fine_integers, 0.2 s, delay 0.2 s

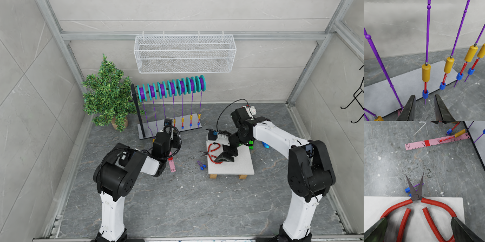R 357 -85 103, 1 62 -78, 100 -1 0, 84. L 478 108 107, 94 -23 -24, -23 -97 1, 28. Camera -120 71 895, 64 -1 -77, -1 -100 0
35671,-8482,10344,-18499,-18246,-6432,8355,47809,10763,10728,23378,-2640,18353,2774

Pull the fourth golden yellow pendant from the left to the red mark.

35679,-8484,10347,-18503,-18256,-6436,8394,49569,10177,12338,23720,-2512,18200,2874
